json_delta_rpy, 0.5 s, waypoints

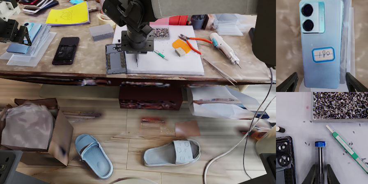R 390 12 31, 51 2 -86, 1 -100 -2, 20. L 405 440 57, 42 5 -91, -9 -99 -9, 85. Camera -86 4 417, 60 1 -80, 1 -100 0

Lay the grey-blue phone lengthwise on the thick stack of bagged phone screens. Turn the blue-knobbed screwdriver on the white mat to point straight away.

{"right": {"position": {"x": 0.5, "y": -0.6, "z": 31.2}, "rotation": {"roll": 1.7, "pitch": -1.8, "yaw": -0.3}}, "left": {"position": {"x": -6.9, "y": -5.3, "z": 2.0}, "rotation": {"roll": -1.4, "pitch": 0.1, "yaw": -0.7}, "grip": 0.92}}
